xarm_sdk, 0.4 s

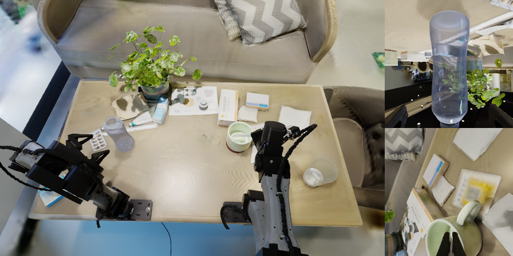R 252 -269 134, 75 -14 -65, -63 -44 -64, 5. L 195 320 143, 68 -56 -47, 63 78 0, 92. Camera -148 -42 905, 48 3 -88, 3 -100 -2
right.set_servo_cartesian([252.0, -269.0, 134.0, -135.4, -24.7, -77.6])
right.set_gripper_position(50)
left.set_servo_cartesian([194.9, 320.4, 143.3, -179.4, 62.0, 141.3])
left.set_gripper_position(837)

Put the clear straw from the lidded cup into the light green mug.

right.set_servo_cartesian([250.0, -271.4, 133.2, -135.5, -25.3, -78.7])
right.set_gripper_position(20)
left.set_servo_cartesian([194.8, 320.2, 143.3, -179.2, 62.0, 141.5])
left.set_gripper_position(848)
